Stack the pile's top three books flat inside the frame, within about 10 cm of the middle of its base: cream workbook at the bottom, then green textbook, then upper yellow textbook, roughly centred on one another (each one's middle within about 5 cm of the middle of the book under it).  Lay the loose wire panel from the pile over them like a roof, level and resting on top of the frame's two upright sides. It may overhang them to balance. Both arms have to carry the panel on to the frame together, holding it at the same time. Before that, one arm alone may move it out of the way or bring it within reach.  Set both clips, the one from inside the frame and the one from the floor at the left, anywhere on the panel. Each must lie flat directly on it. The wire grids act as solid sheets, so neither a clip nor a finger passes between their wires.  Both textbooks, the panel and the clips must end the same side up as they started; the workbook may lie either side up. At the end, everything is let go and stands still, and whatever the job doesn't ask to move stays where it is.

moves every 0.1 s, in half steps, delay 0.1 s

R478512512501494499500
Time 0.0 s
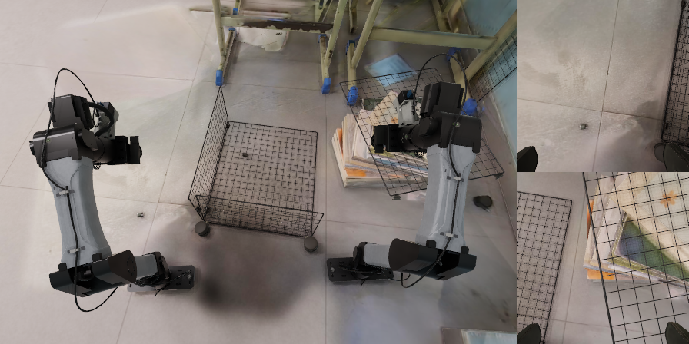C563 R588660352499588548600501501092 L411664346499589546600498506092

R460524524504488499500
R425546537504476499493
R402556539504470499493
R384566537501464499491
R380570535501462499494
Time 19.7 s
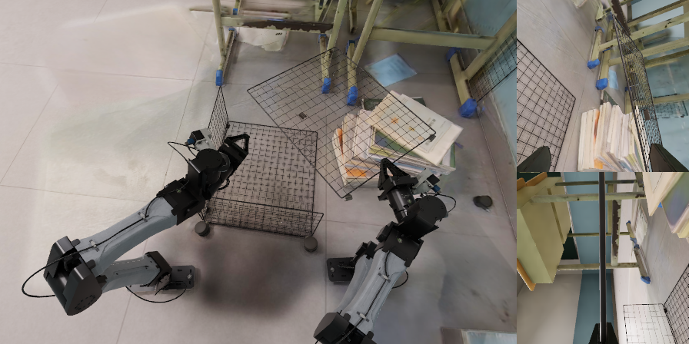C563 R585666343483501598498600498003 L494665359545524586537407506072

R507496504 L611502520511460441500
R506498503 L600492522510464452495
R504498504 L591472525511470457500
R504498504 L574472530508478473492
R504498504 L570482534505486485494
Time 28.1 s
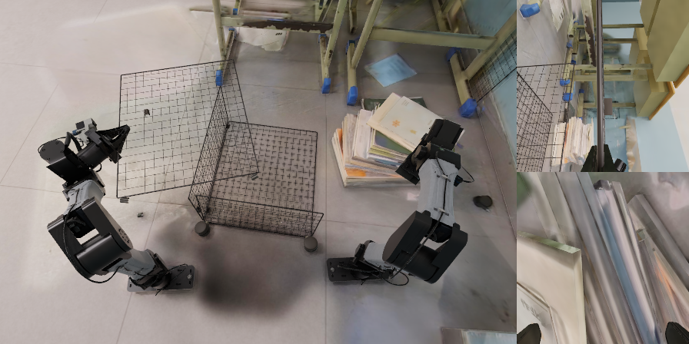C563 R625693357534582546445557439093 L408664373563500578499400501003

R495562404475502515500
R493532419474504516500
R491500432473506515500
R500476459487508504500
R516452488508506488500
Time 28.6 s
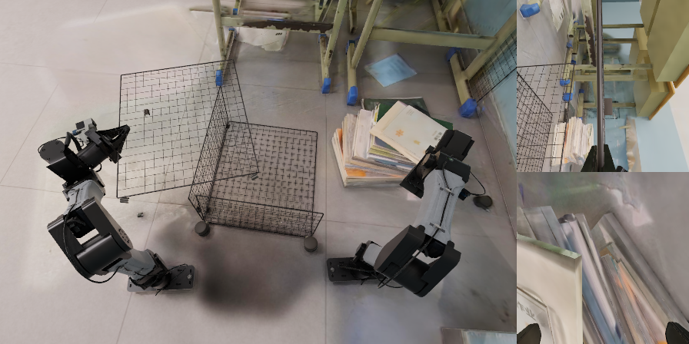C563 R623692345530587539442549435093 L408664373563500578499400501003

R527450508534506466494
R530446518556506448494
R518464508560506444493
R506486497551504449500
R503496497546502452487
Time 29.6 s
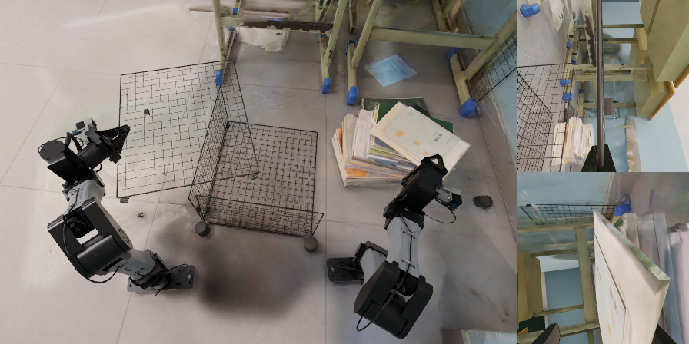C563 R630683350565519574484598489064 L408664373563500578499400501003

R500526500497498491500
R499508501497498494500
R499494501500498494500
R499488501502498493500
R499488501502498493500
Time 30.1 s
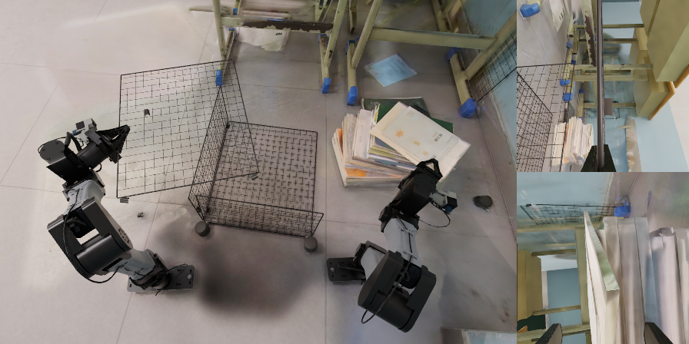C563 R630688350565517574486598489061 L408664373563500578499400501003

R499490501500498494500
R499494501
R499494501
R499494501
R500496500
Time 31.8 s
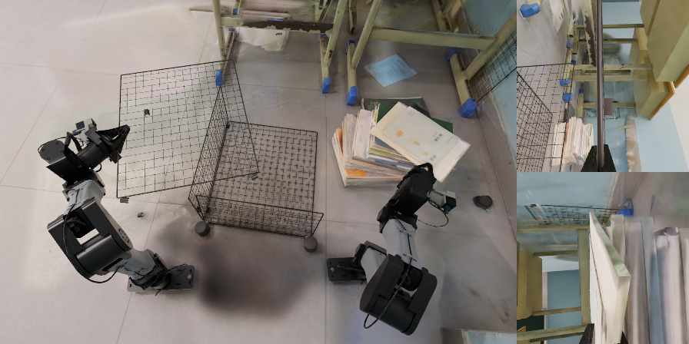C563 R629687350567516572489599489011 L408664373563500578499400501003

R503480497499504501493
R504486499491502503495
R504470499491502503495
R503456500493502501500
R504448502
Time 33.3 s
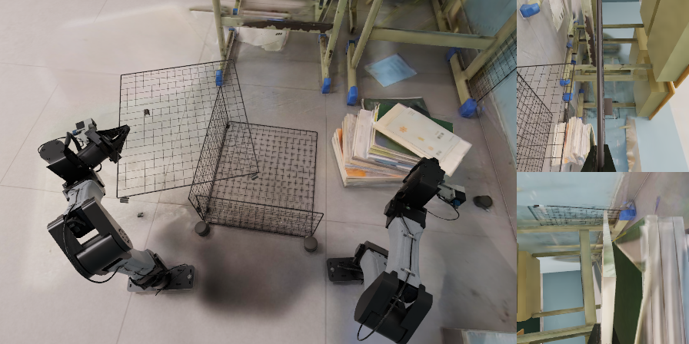C563 R629677349567520571487598485005 L408664373563500578499400501003

R503468500509502497496
R501482499507502499496
R501490499
R500494500
R500496500
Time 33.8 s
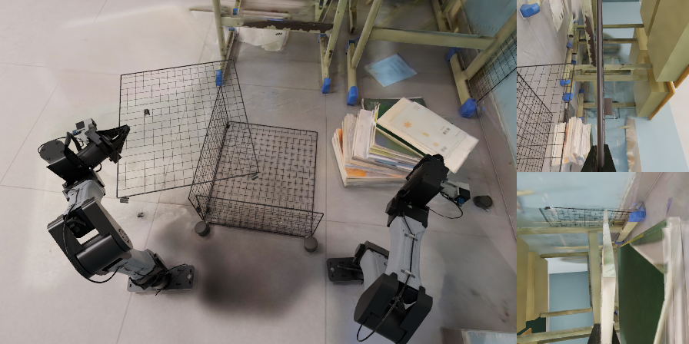C563 R629673350568516571489599488005 L408664373563500578499400501003

hold
hold
hold
hold
hold
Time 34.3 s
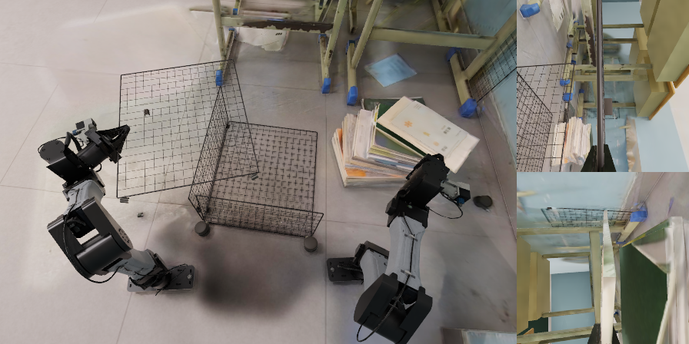C563 R629672350568516571489599489005 L408664373563500578499400501003

hold
R470502512494482500496
R443504523489466500496
R400500539486442497496
R371492549486424494496
R351484554488414492496
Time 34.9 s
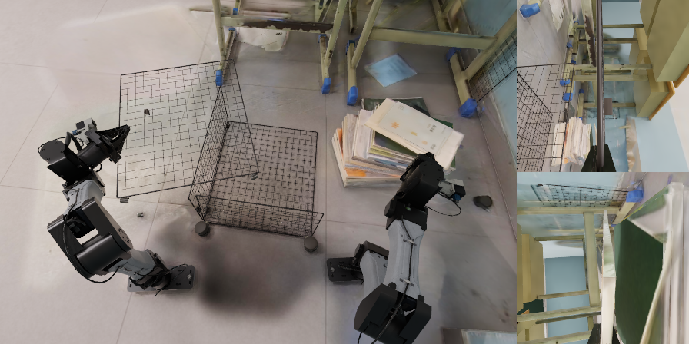C563 R620673352556520580490598483005 L408664373563500578499400501003

R344480555489408491496
R340486554489406491496
R340496551489406491496
R340512551488406490496
R340524548488406490496
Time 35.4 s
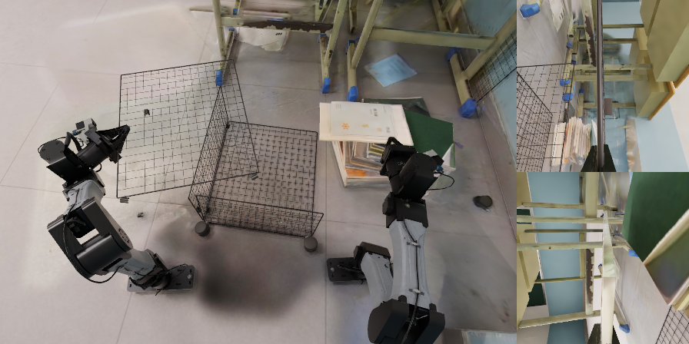C563 R591668362506523597504597477005 L408664373563500578499400501003

R340540542488406490496
R340548540490406490496
R342564535492406491496
R342578533490406493496
R345596527489408491496
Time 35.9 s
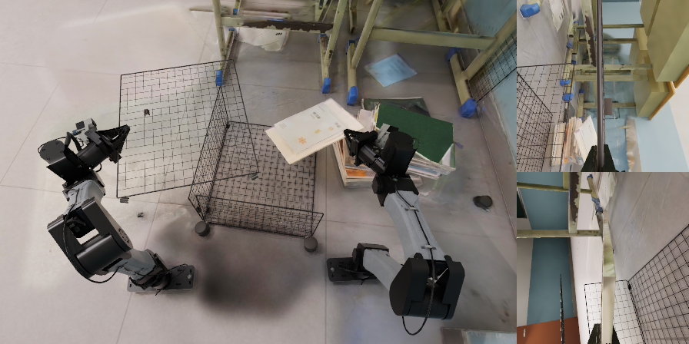C563 R562676373454531583522595477005 L408664373563500578499400501003

R349604523490408493496
R355612515489410494496
R360616511486410497496
R370608504487416498496
R381598499490420501496
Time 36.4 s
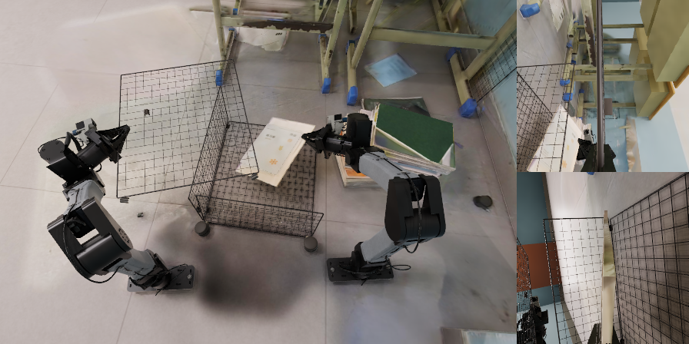C563 R534698382420542544537591481005 L408664373563500578499400501003

R411582495497436503496
R435572495503450506496
R462566489501468507496
R479566484497480506496
R487550477493486507496
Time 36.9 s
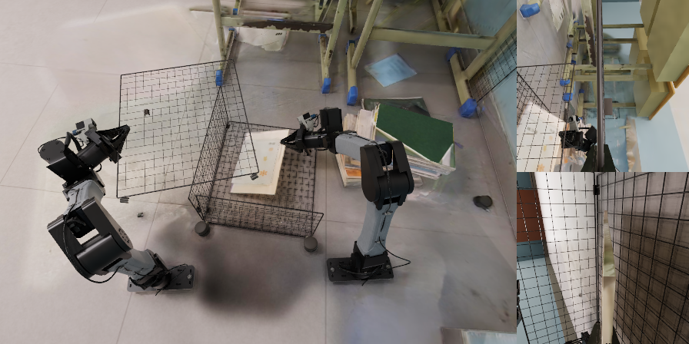C563 R520713386413545519544589492005 L408664373563500578499400501003

R490534474491488508496
R492530474491490505496
R494530473490490504496
R494532470487490504496
R494532470487490504496
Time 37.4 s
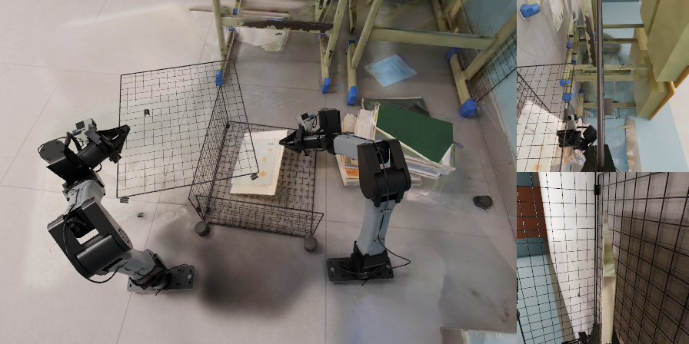C563 R519714387412543518543590494005 L408664373563500578499400501003

R497528473489492502496
R497522479493494501496
R499516484
R501514486
R502512490
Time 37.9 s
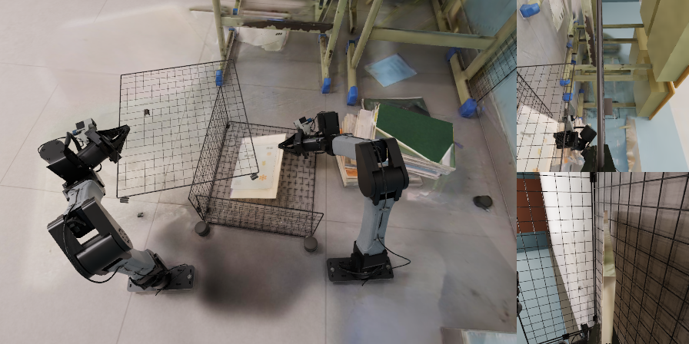C563 R518716384410542513541591493005 L408664373563500578499400501003

R502508496
R503506500
R501504501
R501504501
R501504501
R501504501
R501504501
R501504501
R501504501
R501504501
R501504501
R503502503
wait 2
R506518500499500484514
R511536498495500469514
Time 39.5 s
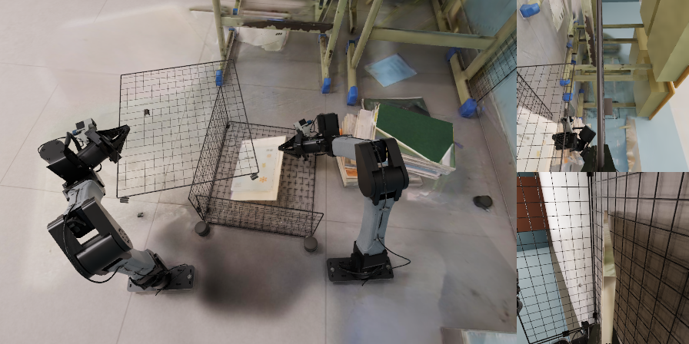C563 R519718382410543512542590490006 L408664373563500578499400501003

R508536506499500460527
R502518526508498462517
R497510532513498464524
R496516534510500464517
R507506529509500475511
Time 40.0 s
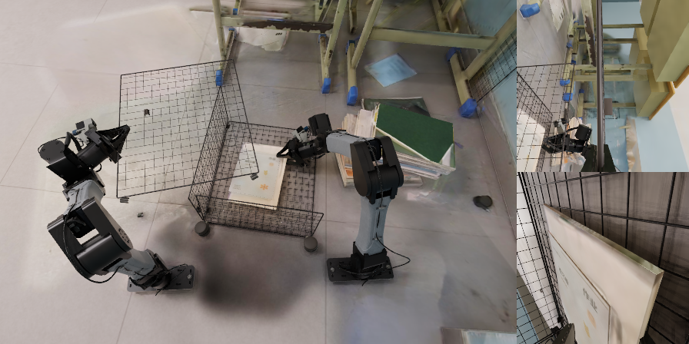C563 R520729379426567506566574485047 L408664373563500578499400501003

R520494525510500488500
R538486517506502497500
R548480510
R551448510500508500500
R545416510499510499500
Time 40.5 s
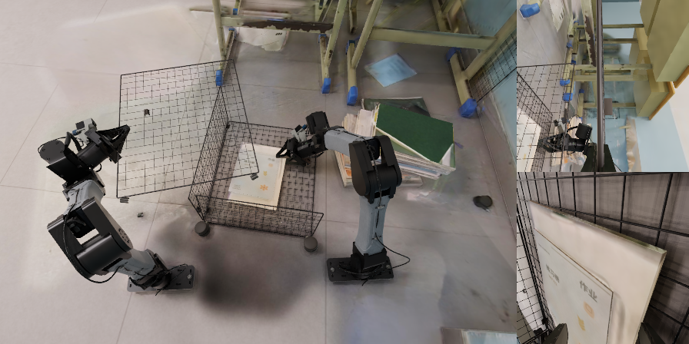C563 R522730378430572504571569489053 L408664373563500578499400501003

R559378505503530497500
R573342508511546500500
R599330489510564502508
R617350467501574501508
R622378449492576500508
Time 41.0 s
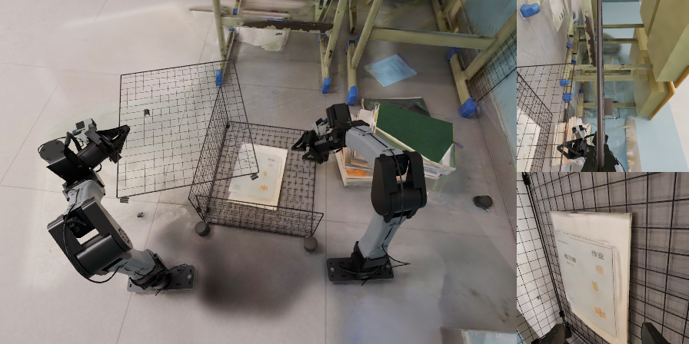C563 R536710374436575517571566474059 L408664373563500578499400501003

R624388445487578501500
R628392449491582503507
R633394452496584501505
R640408457494588500507
R644418464496590498505
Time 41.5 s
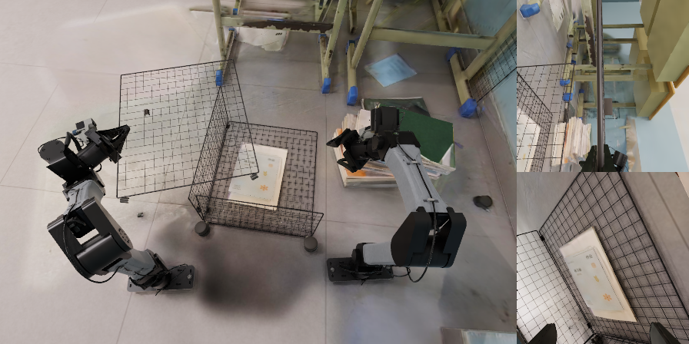C563 R561690362453580538553560440071 L408664373563500578499400501003

R646432481500592497507
R649434493504592496505
R651450504507594496508
R654462510509594495506
R652474514509594495507
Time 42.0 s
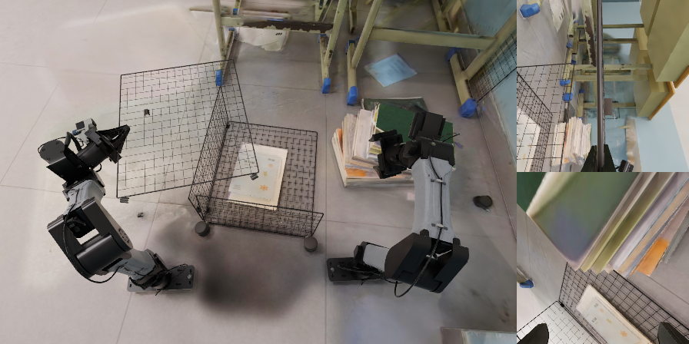C563 R589684358483583553515555418082 L408664373563500578499400501003

R651486510504594496505
R634500506501586499506
R622504504503576500500
R582508503504554502500
R550518498504534502500
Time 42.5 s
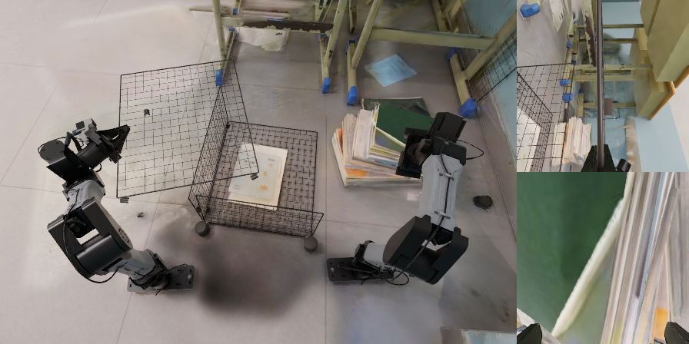C563 R613687361513585552479553418091 L408664373563500578499400501003

R524512497506520503500
R517506492504516504500
R516494496506514503500
R517490498506512503500
R514490498506512503500
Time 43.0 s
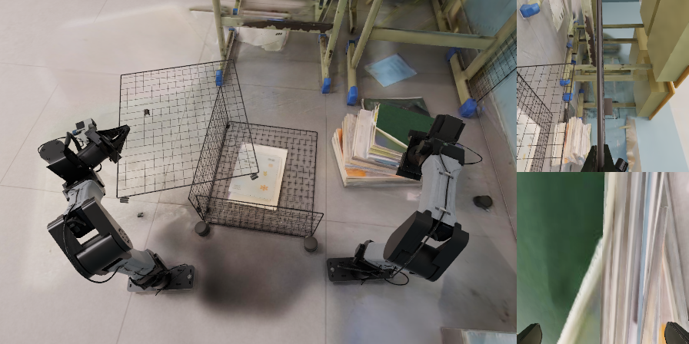C563 R616691361516585550473553419091 L408664373563500578499400501003

R514490498506512503500
R511490500506510503500
R507490502504506502500
R504492502
R501492501
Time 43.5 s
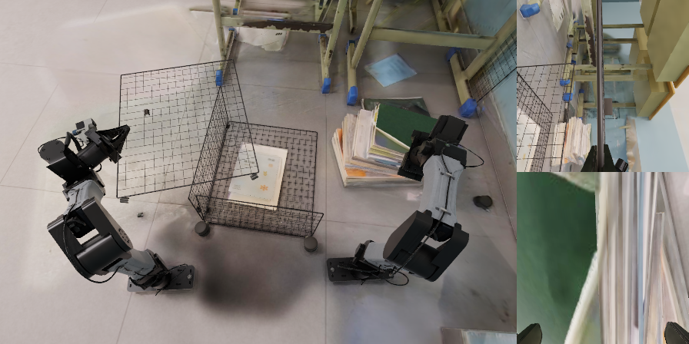C563 R618690360518585550468553422091 L408664373563500578499400501003

R501492501
R500492503
R500492503
R500492503
R500492503
R500492503
R500492503
R500494503
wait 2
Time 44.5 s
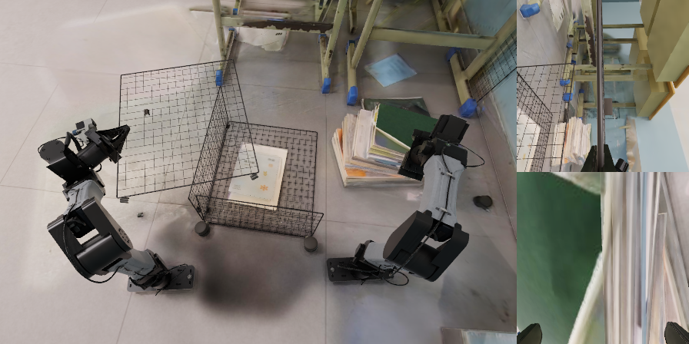C563 R618690361518584551468554422091 L408664373563500578499400501003

hold
R501524504503500497500
R504548510506500497500
R499586499
R491612484493500504500
R480596464488498505500
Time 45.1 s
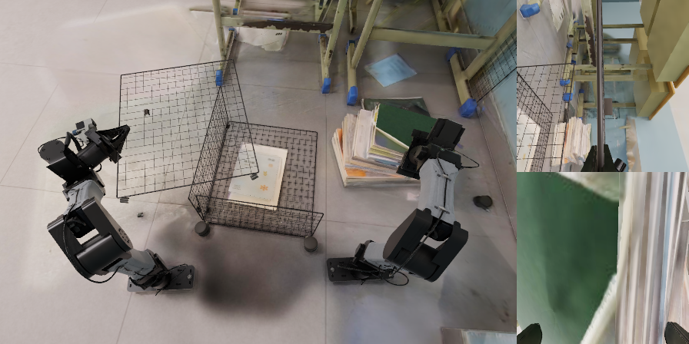C563 R620694364522579557470561427091 L408664373563500578499400501003

R470582441484498509500
R459582418477498513500
R454580406473498515500
R457574406471498513500
R459568412473498512500
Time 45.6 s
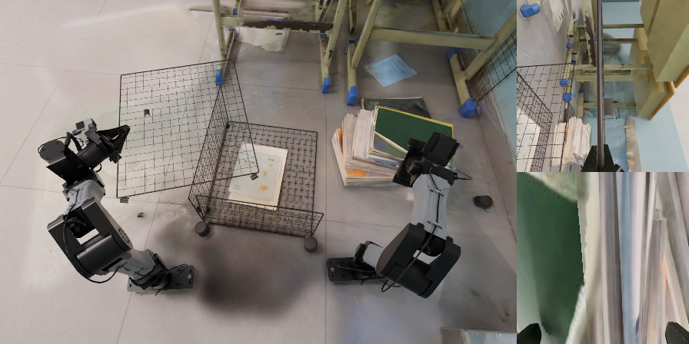C563 R618695358523576561471565429092 L408664373563500578499400501003

R466532428473498512500
R474498442474500513500
R490472477499498501500
R504452510530498488500
R506454521557496477492
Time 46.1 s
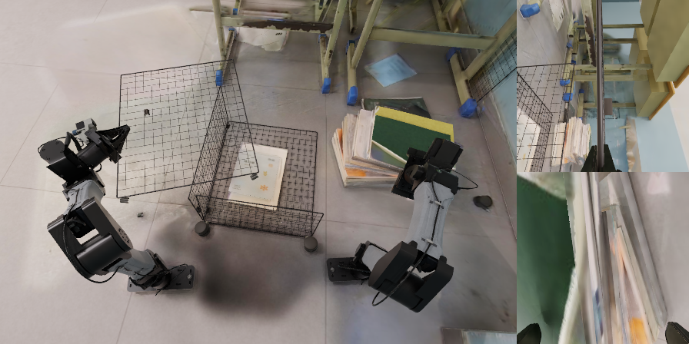C563 R614692349521580557469560427093 L408664373563500578499400501003

R498482510566496474492
R490518501563496480485
R489530502559496484489
R490532504550496489485
R491530505541496492490
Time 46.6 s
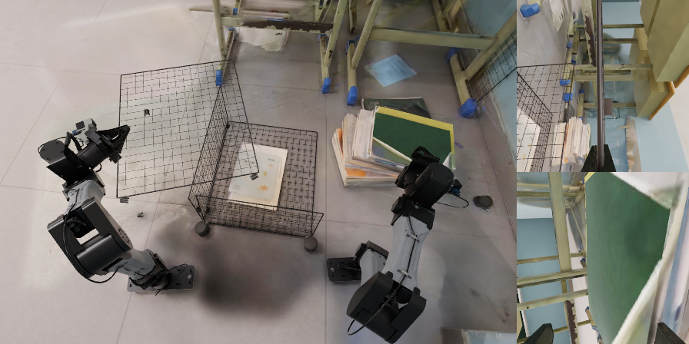C563 R617682354536531588490595471072 L408664373563500578499400501003

R494546503523496498491
R494564500508498503495
R493562498496498507500
R493546498494498508500
R493538498493498507500
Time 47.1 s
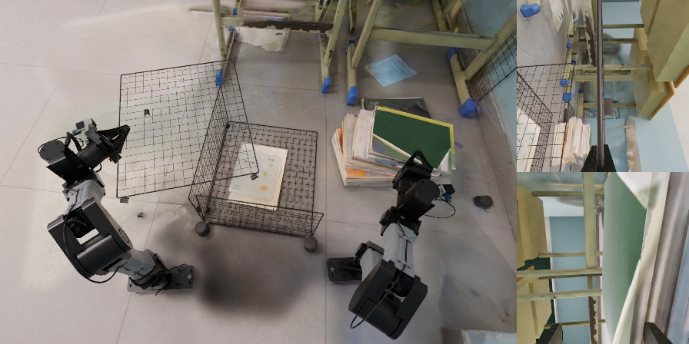C563 R617684355536512592496599489061 L408664373563500578499400501003

R492538497493498507500
R492536497493498507500
R492536497494498505500
R493528498494498505500
R494520500
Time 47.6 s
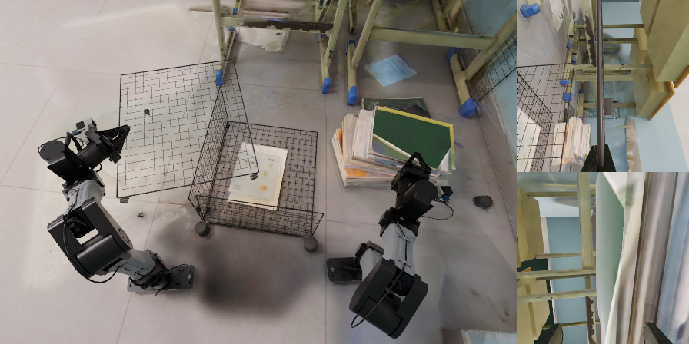C563 R617687355536514592494599487061 L408664373563500578499400501003

R497508500
R497508500
R497506500
R499504499
hold
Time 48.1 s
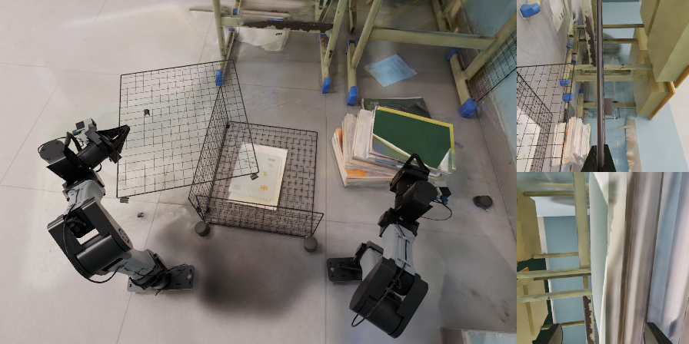C563 R616688355536515592493599486061 L408664373563500578499400501003

hold
hold
hold
R495494510503496497482
R492490518504492496482
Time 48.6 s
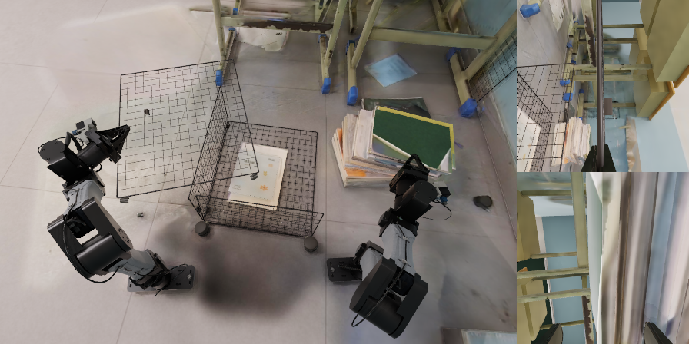C563 R616689355535516592493599486056 L408664373563500578499400501003

R497498514501494499476
R497502508497496500484
R497496506499498499478
R500492506499498499486
R500484506501498499480
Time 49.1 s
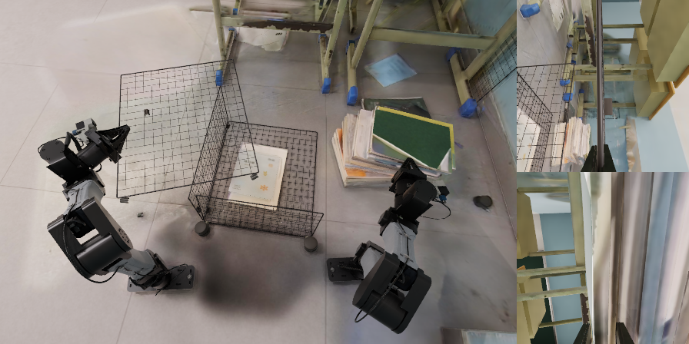C563 R616690356533517593492599485017 L408664373563500578499400501003

R500482506499500499486
R498474504497500500491
R500464503499500499491
R498450504501498499491
R500434506
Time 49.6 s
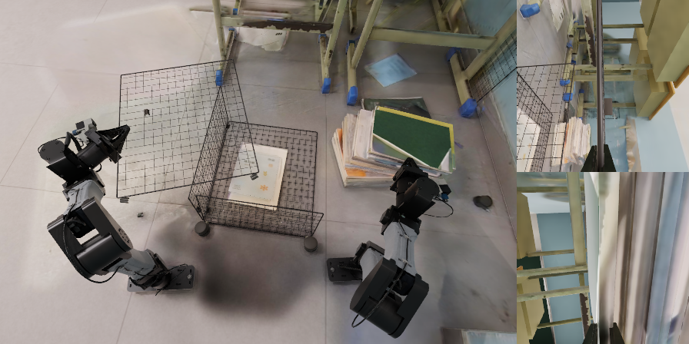C563 R616688356533519592492598482010 L408664373563500578499400501003

R500424506506498497491
R501414507509500495491
R501412507514500492491
R503408509517500489491
R501418507517500489491
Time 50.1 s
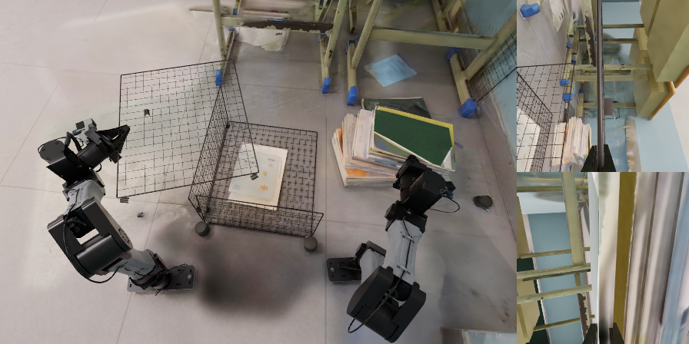C563 R616684356532524591489597478010 L408664373563500578499400501003

R503428506516500491492
R501436504516500491492
R501438504514500492492
R503438506514500492492
R503438506514500492492
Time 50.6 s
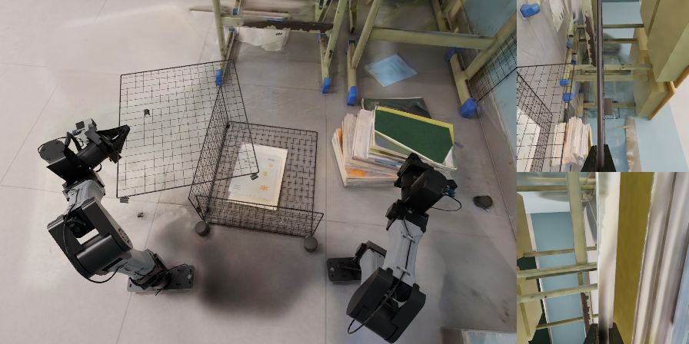C563 R616681356532523592490597479009 L408664373563500578499400501003

R501448504513500493492
R501460501510500493493
R501466501509500495493
R500474500506500495493
R500486500
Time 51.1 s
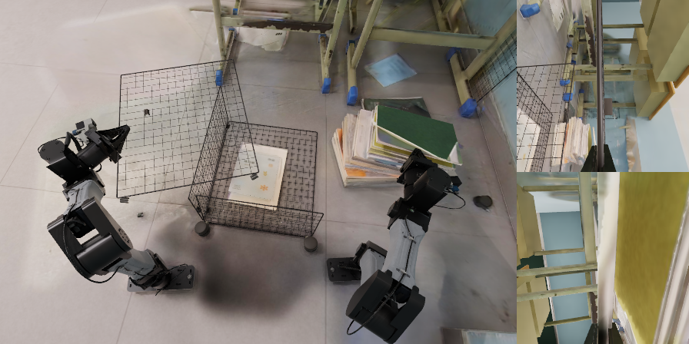C563 R616676356533518593492598484009 L408664373563500578499400501003

R500494500
hold
hold
hold
R469502505496484498493
R436502508492468497493
